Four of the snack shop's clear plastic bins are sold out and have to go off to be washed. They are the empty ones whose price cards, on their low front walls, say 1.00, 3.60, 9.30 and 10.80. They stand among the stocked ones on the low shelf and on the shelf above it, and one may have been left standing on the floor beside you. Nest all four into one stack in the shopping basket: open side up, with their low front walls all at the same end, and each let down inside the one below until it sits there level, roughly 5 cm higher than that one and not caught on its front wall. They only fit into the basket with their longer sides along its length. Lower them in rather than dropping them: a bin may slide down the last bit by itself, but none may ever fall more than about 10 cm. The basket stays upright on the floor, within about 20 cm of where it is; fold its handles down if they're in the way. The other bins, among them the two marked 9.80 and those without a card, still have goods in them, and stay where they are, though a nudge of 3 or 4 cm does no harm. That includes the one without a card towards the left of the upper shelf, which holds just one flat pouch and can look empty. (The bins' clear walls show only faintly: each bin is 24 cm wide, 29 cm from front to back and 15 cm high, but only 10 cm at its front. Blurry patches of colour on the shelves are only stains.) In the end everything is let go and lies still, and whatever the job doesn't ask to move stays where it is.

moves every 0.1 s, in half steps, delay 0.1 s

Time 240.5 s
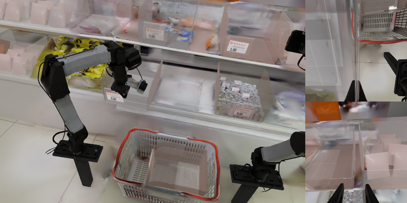C540 R630574435520523595597505478036 L472659446510599512476514404003

R488488511506492501500
R494492508504496501500
R497498505
hold
hold
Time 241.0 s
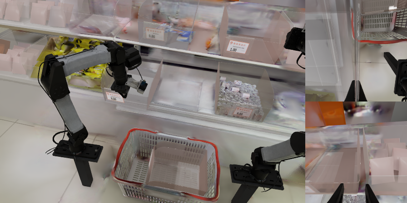C540 R629573436518521596598506481036 L472659446510599512476514404003

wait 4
L501498489499508502498
L503496481499514502498
L505490462499528504498
L507486447499540504498
L509480438501550504498
L507478436501554506498
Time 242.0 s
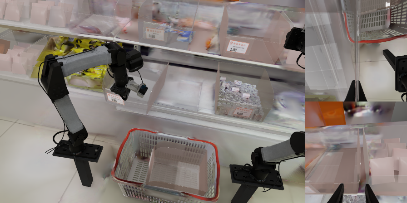C540 R629573437518521596598505481036 L473658439509599509460512409003

L508480440501556506498
L508482442501556506498
L509486444501554506498
L509486446501554506498
L512488450501554506498
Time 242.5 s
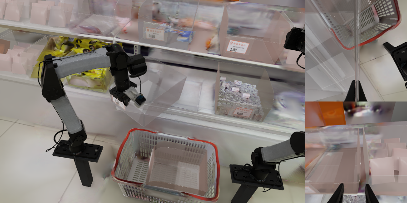C540 R629573436517521596598505481036 L476656427508599506430510430003

L515490451501554506498
L517496453503554505498
L522502454501554506498
L526510456501554506498
L531514459501554506498
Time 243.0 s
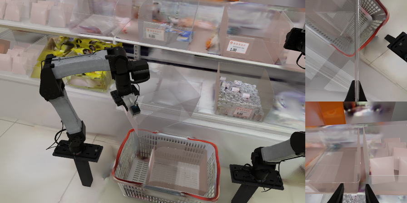C540 R629573436517521596598505481036 L478654417509599506409510459003

L540524461501554506498
L551532463503556503498
L562546468502554501498
L569560473500552500498
L570578483498542500498
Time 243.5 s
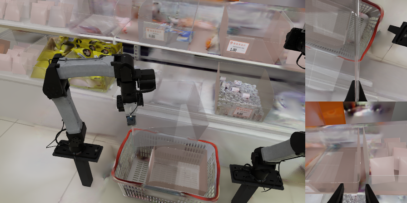C540 R629573436517521596598505481036 L487660411508599508400509497003

L565592488497534503498
L560598493497526503498
L559598496494522501498
L557596498494518499498
L555596499493516498498
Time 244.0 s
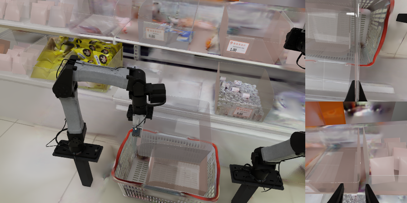C540 R629573436517521596598505481036 L495674412506599510401505513003

L549598498491512498498
L541596500491508498498
L531576499491504498498
L524568496491502496498
L519560493489500497498
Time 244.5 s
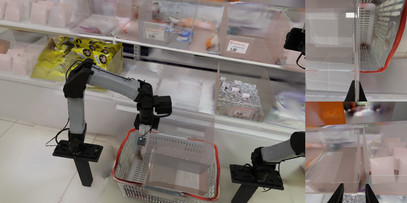C540 R629573436517521596598505481036 L501688414507599511402505520003

L516558490489500499498
L512556489488498501498
L505552488488498501498
L501542487488498501498
L499538488488498503498
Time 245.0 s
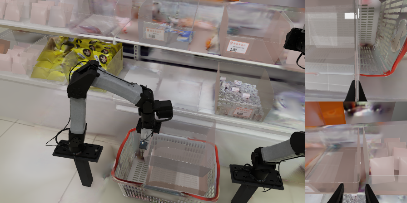C540 R629573436517521596598505481036 L503694415509599511402507521003

L499538486486498503498
L499542486486496503498
L494546485486496503498
L494544485487496505498
L494538485487496505498
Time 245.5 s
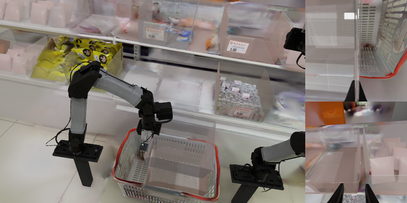C540 R629573436517521596598505481036 L504697415510599511403507521003

L496530484486496503498
L496526484486496503498
L494524485486496503498
L494522485486496503498
L492516485488498503498
